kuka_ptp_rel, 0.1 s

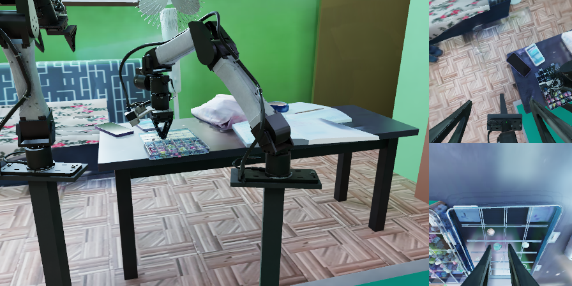R joints 51 135 113 -68 1 -62, 287 42 16, 0 -1 -100, 92 39 0, 25. L joints 13 78 98 -85 7 11, 273 355 296, 45 -2 -89, 1 -100 3, 92. Camera -906 -213 393, 95 7 -32, 7 -100 0

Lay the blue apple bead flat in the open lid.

R: PTP_REL {A1 0.02, A2 -2.52, A3 -0.63, A4 -0.14, A5 0.11, A6 0.05}
R: GRIP(26.2)
